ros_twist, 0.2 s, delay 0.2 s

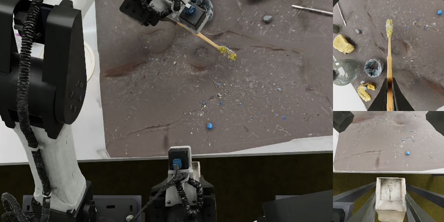R 61 38 16, 64 -1 -77, 3 -100 4, 51. L 350 56 57, -12 -41 -90, -80 57 -15, 10. Camera -2 10 836, 23 7 -97, 0 -100 -7

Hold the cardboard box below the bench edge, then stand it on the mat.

right_twist: {linear: {x: 0.004, y: -0.003, z: -0.103}, angular: {x: 0.00, y: 0.01, z: 0.02}}
right_gripper: {position: 0.050}
left_twist: {linear: {x: 0.000, y: 0.000, z: 0.000}, angular: {x: 0.00, y: 0.00, z: 0.00}}
left_gripper: {position: 0.000}
